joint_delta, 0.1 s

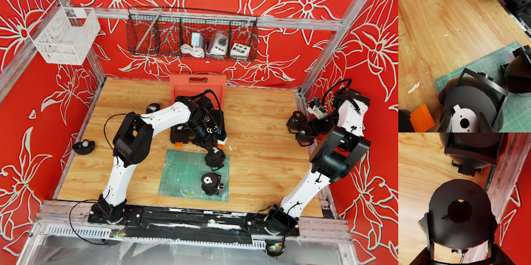R joints -30 116 105 -74 -8 -46, 364 -495 136, 14 6 -99, 27 -96 -2, 59. L joints -40 125 101 -58 42 77, 274 -65 104, -35 -58 -74, -87 50 2, 26. Camera -153 -9 897, 54 1 -84, 6 -100 2

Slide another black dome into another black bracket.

R499482499502501499489 L500500500500500500497
